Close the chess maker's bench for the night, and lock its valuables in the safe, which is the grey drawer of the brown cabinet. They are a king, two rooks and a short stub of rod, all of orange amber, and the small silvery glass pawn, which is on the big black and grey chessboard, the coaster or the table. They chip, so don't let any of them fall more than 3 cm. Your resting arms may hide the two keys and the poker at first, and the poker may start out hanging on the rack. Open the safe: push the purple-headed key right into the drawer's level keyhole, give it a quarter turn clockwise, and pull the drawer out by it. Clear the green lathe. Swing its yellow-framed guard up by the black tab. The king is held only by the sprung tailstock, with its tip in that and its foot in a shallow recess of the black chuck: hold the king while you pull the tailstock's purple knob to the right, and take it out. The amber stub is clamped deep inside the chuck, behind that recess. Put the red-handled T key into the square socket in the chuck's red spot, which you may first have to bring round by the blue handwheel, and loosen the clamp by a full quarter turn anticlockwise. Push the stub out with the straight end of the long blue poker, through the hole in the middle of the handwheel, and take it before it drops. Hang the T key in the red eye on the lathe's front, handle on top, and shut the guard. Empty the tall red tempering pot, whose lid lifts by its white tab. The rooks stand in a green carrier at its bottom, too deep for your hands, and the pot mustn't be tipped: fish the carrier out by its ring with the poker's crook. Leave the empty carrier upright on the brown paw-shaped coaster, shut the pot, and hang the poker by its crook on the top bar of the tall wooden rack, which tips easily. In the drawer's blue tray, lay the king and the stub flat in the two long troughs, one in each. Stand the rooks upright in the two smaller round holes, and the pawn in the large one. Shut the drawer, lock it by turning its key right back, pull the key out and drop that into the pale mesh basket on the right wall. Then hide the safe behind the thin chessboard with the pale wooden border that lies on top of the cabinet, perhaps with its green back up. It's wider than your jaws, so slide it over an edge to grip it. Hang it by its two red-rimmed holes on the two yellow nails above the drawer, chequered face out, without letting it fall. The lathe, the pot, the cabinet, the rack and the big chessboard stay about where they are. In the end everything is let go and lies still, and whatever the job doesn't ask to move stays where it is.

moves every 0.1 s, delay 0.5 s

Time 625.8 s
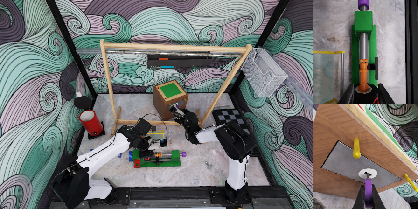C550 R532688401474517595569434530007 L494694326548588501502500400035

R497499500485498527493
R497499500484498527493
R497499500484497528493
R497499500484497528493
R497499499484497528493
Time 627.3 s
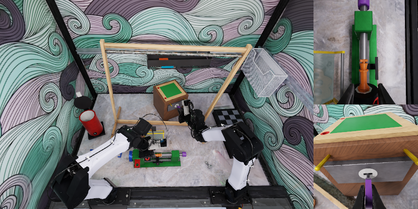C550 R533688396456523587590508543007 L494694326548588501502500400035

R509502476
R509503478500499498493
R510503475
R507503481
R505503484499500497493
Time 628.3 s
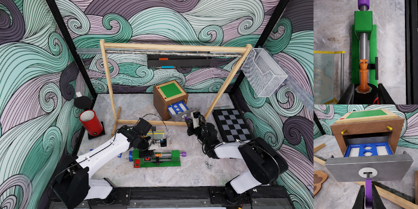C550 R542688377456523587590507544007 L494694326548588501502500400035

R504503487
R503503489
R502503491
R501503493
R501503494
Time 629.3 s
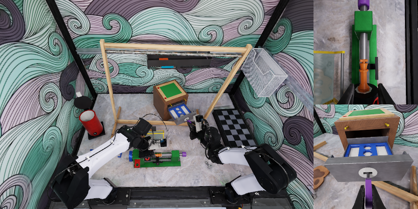C550 R545688371456523587590506544007 L494694326548588501502500400035

R500503497
R500503497
R500503497
R500503497
R500503497
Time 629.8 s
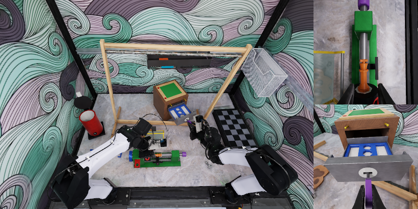C550 R545688371457523587590505543007 L494694326548588501502500400035

R500503497
R500503497
R500503497
R500503497498499499525
R500503497498499499525
R499503497499499499519
R499502499
R498501500
R498500501
R504497487500498500500
R510494474499497499500
R511493473
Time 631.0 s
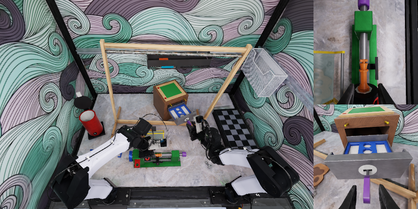C550 R545689370457525587590504543031 L494694326548588501502500400035

R506496474499491497500
R502508474495485493500
R499517472492479490500
R496516472492476489500
R491518471492474489500
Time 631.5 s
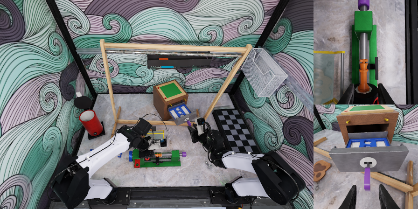C550 R547687365456525586590504544031 L494694326548588501502500400035

R489517471492472489500
R489512472493472490514
R489506473495472491514
R489504472495471491508
R490505470495471491500
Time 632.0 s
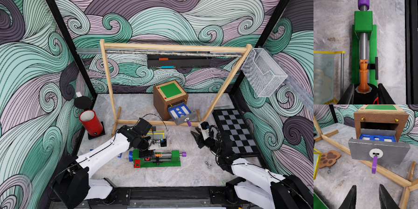C550 R549687356444531577580499559031 L494694326548588501502500400035

R491505470495471492500
R492508469493472492500
R493509468492472492500
R494508467493472492500
R496505474494480495500
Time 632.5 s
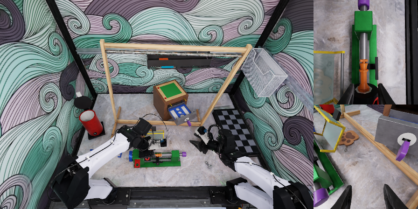C550 R547692347429545554558495581045 L494694326548588501502500400035

R497504475494482496500
R497503477494483497500
R497500480495483497500
R498498484496488499500
R497498484496489499500
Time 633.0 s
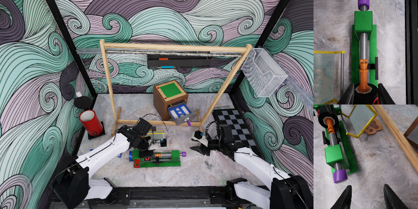C550 R544695339422557527529494595045 L494694326548588501502500400035

R497498484495490500500
R496497485494489499500
R496497485494489499500
R496497484494489499500
R497497486495492500500
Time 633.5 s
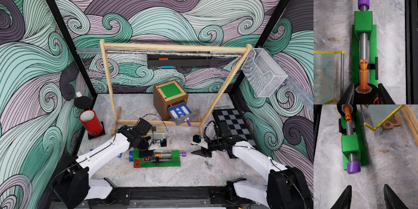C550 R545697333423563512512496599045 L494694326548588501502500400035

R498497489495495501500
R498496492496497502500
R498495494496498502500
R497495495496498502500
R497495495496499502500
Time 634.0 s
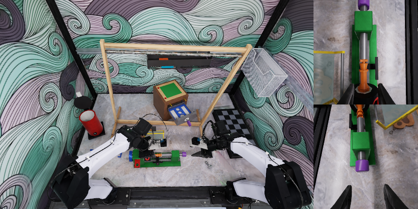C550 R544698330425566502500497600045 L494694326548588501502500400035

R497495496496499502500
R498496497497499502500
R498497498
hold
hold
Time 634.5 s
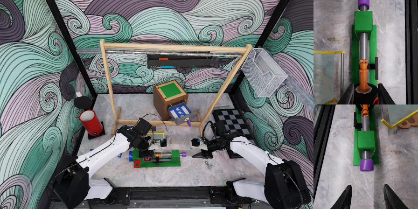C550 R544698329426567499497498600045 L494694326548588501502500400035

hold
hold
hold
R494505501 L503507501
R487510501 L507514502
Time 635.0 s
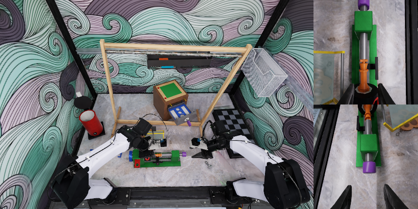C550 R543697328425566496496501600045 L494694326548588501502500400035

R483513501 L509520503
R485516502 L509522503
R489515504500504499500 L508519504
R494512506501505498500 L506512504
R496512507501505498500 L505510504
R497512506501504497500 L504511503
R497514505501504497500 L504514502
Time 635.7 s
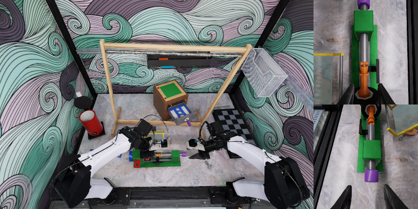C550 R539698326424564493492501600045 L495697327548588501501500400035

R497514504501504497500 L503515501499500501500
R497514504501504497500 L504514502
R498513505501504497500 L503511502
R500511505501504497500 L502509501
R502510505501504497500 L501507500
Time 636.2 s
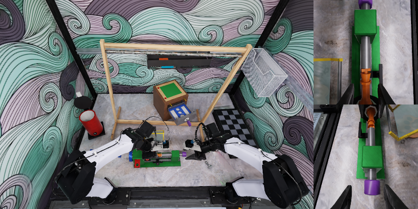C550 R535700326423563494493502600045 L497700328549587502502501400035

R503509504501503497500 L500507499
R504509503501503497500 L500507499
R504510503501503497500 L500507499
R504509503501503497500 L499506499
R504508503501502497495 L498505500499499501495
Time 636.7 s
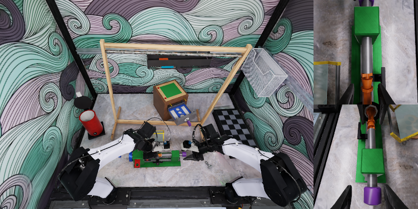C550 R532702326423563494494502600045 L499703328549587501501501400035

R502504503501502498495 L497504500500499502495
R501502502500501499490 L497503500500500502490
R501501500500501499490 L497503500500500502490
R500500500500500500490 L497503500500500502490
R500500500500500500490 L496503500500500502490
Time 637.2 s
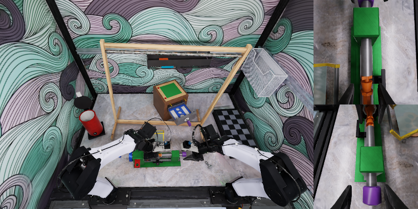C550 R533704327424565496495501600044 L499704328549587501501500400033

R500500499500500500490 L495503501500500502490
R500500498499499500490 L495503501500499502491
R500499498499499500495 L495503501500499502495
R500500498499499500495 L495503501500499502495
R500499498499499500495 L495503501500499502495
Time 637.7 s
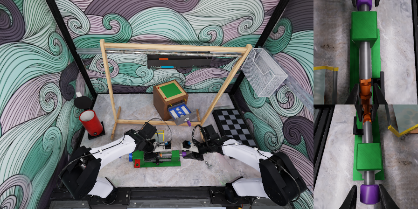C550 R533704328425566497497501600028 L501703328551586500501500400020

R500499498499499501505 L495503501500500502505
L495503500
L496503500
L496503500
L496503500
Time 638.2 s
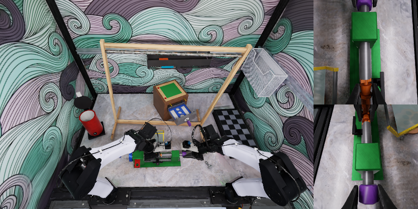C550 R533704328425566498497500600026 L501703328551586500500500400018

L496503500
L496503500
L496503500
L496503500
L496503500
L496503500
L496503500
L496503500
L496503500
L496503500
L496503500
L496503500
L496503500
R506499499 L496503500
R512500499 L496503500
R516500498 L496503500
R518500498 L496503500
R513500498 L496503500
R508500498 L496503500
R503500498 L496503500
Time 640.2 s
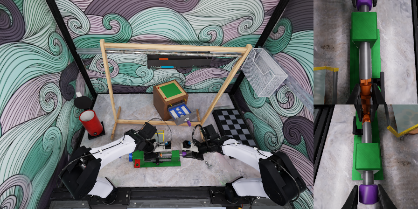C550 R534704328424565497496500600026 L501703328551586500500500400018

R502500498 L496503500
R502500498 L498503500
R502500498 L500503501
R502500497 L502503501
R502500498 L504503501
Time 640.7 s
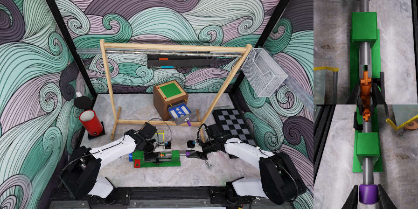C550 R539704328424565497496500600026 L501703328551586500500500400018

R501500498 L504502501
R501500498 L503502500
R502500498 L503502500
R502500498 L503501500
R501500498 L503495500
R501500497 L503490500
R501500497 L503486500
R502500498 L503486500
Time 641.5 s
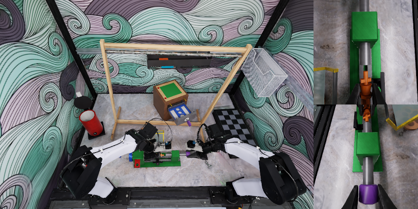C550 R539704328424565497496500600026 L501704328550587500500500400018

R501500498 L504483500
R501500498 L504480500
R501500498 L504477500
R501500498 L504475500
R501500498 L504473500
R501500498 L504473501
R501500498 L504474501
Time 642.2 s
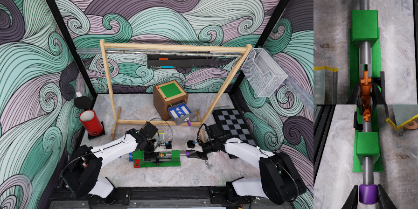C550 R539704328424565497496500600026 L501704328548588500500500400018

L504476501502499498500
L504477501502499498500
L504478501502499498500
L504478501502499497500
L503480501502499497500
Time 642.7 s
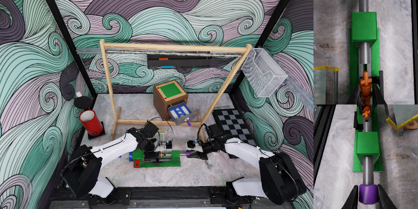C550 R539704328424565496496501600026 L501702327547588499500499400019

L503483501502499497500
L503488501502499497500
L504494501501500497500
L505498501
L506500501
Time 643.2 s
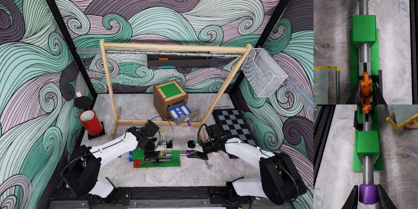C550 R539704328424565496496501600026 L501699327546589499500499400019

L506500502
L506500502
L505500501
L505500501
L504500501
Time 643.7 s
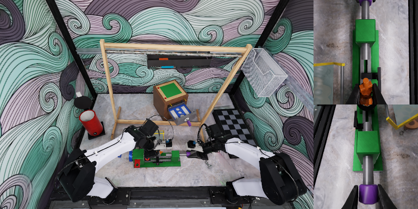C550 R539704328424565496496501600026 L500696327547589501501501400019

L504500501
L504501501
L503502500
L501503499
L500503498
L499504498
L499503498
L499502498
L499502498
L499502498
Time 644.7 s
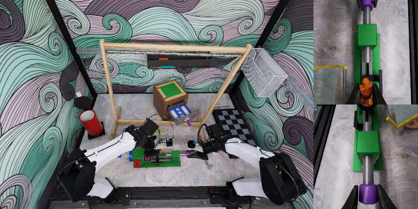C550 R539704328424565496496501600026 L501696328549587502501502400019

L499502498
L499502499
R494500500 L501490499
R488499500 L503479499
R483499500 L509467507502503501500
R480499500 L513461514505506501500
R483499500 L509473511504506502500
R488499501 L508481513505509504500
R492499501 L508484518506512505500
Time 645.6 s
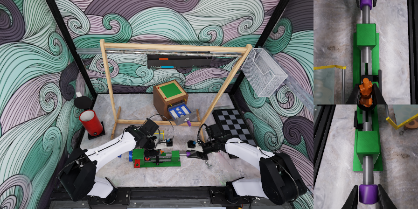C550 R539704328424565496496501600026 L501695328548588501501501400019

R494500501 L512481525509514505500
R494499501 L513478529512516504500
R494499501 L510479529512517505500
R494500501 L507483527511515506500
R495500501501501501520 L506485529512516507500
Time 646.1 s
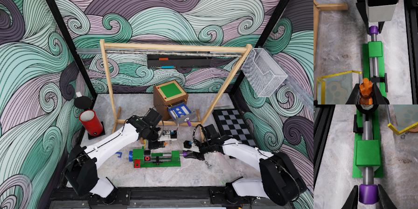C550 R535704328425566496496501600026 L508682335549587502494506400018

R496499501501501501520 L505487531513518507500
R499501503502501500513 L502491524510515506500
R501501510504502500500 L500494525512516508500
R501502509504502499500 L501496525513517509500
R501502509504502499500 L504495530516519510500
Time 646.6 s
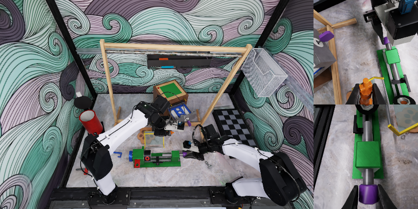C550 R534704327425566496496501600029 L515673347549587505477519404018

R501502508503502499500 L504497532518519511500
R502502507503501499500 L502500530518519512500
R502503505 L502502529519518513500
R515495503500501497500 L501503527519517513500
R527487502499502496500 L501505525518516514500
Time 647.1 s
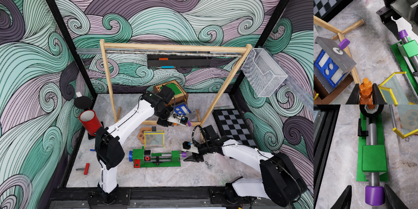C550 R533704326424565494495503600045 L521668360547588510455533417018

R528484500499501496500 L500504518514513512500
R532486496497502492500 L501504518515512512500
R536494491494503487500 L502505518515513513500
R531499489493503487500 L503504514513511512500
R534504489492504484500 L504511515512510511500
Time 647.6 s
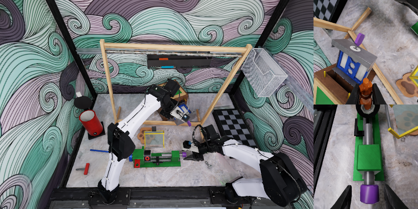C550 R536704328425566497499503600045 L524667372540589521436544437019

R536508489490506482500 L502520514511509512500
R539509490489508479500 L502527513509507509500
R540510491488510477500 L503533513506505507500
R535509490488511477495 L504529513505503504500
R532509491487513477495 L506516516506501501500
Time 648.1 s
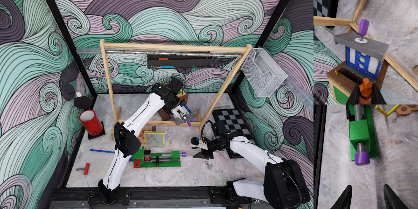C550 R548701329432573500506506600045 L526668379535589530425546453019

R527507492487515478492 L507513517506501500500
R523505494488515480495 L506514516504501500500
R517503494490513484500 L504518512
R512503494489514484500 L501516509
R510502494488515482500 L499511506
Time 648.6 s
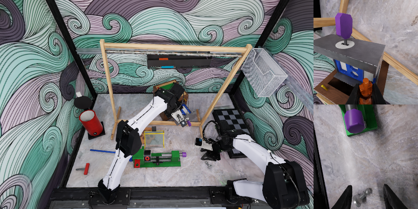C550 R560706327451587498520513597043 L526679381530590531418541460019

R508502495488518481500 L497507504
R507501495488520480500 L497506504
R507501494489521480500 L497506503
R507500494489522479500 L497505503
R507499494489522479500 L497505502
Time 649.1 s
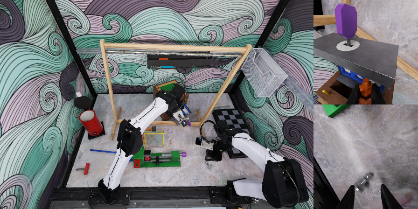C550 R567709326472596493542518589037 L529682385532588534418544463019

R507499494489522479500 L497505501
R507499493489522479500 L498503501
R508499492488522478500
R508498492488521478500 L500498501
R508497492488521478500 L500498501
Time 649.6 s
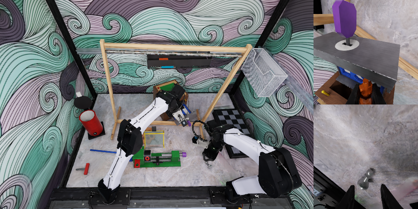C550 R568711325490599487562517576037 L529683386532588534418544463019

R507495491492515483500 L501498500
R507493491494509488500 L501498500
R507492491496504492500 L501498500
R506492493496501495500 L501498500
R505493494497500496500 L501498500
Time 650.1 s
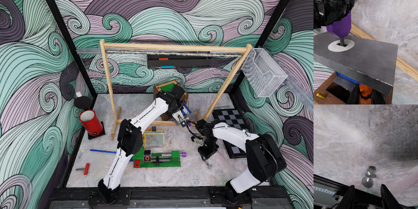C550 R568713325506596474582509556037 L528684386530589534417542463019

R505493494497499496500 L501498500
R504494495497499496500 L501498500
R503496496497499497500
R502498497
R501500498
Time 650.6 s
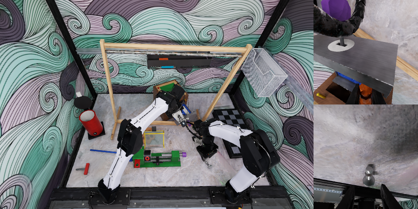C550 R568713324512595470589503546037 L528684386530589534417542463019

hold
hold
hold
hold
hold
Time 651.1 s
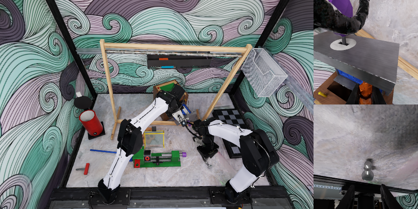C550 R569711323515593467589502546037 L528684386530589535417543463019

R501507499 L499504500499499503500
R502514498 L498507501499498506500
R503521497 L496511501498498509500
R504525496501501501500 L494514498496498511500
R503525498 L494511496496498508500
R503523500503501502500 L495507493497499506500
R501517502503501502500 L495504492498500504500
R501515501 L498502494
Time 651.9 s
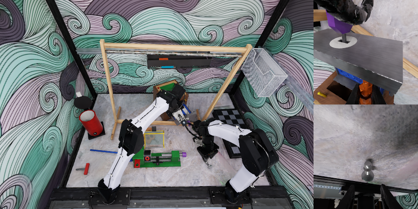C550 R570713322516593466589501547037 L528684388528589535417541463019

R501514500 L499501495
R502512499 L500501494
R502509499 L500499495
R501506501 L501496497
R502505500 L501498497
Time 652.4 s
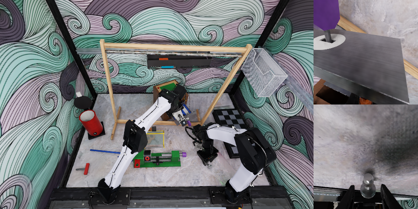C550 R571719320516593466588501547037 L527687389521592534415534460019

R502505499 L501501498
R502504499 L501502498
R501503499 L502504498
L502507498
L502508498
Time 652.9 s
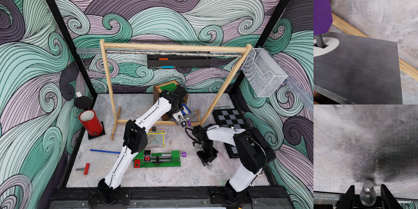C550 R571722320516593468588501547037 L526689388519592534414532460019

L502508498
L502508498
L501508498
L501508497497500500500
L501508497497500500500
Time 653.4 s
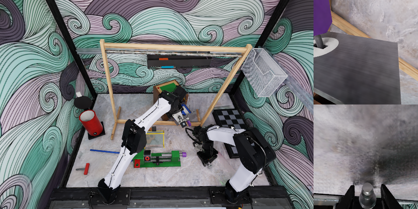C550 R571723320515593468589501546037 L526689388520591535415534461019

L501508497
L501507498
L501507498
L501507498
L502507499
L501506499
L501506499
L501506499
L501506499
L501506499
L501506498
L500505498
L500505498
L500505499
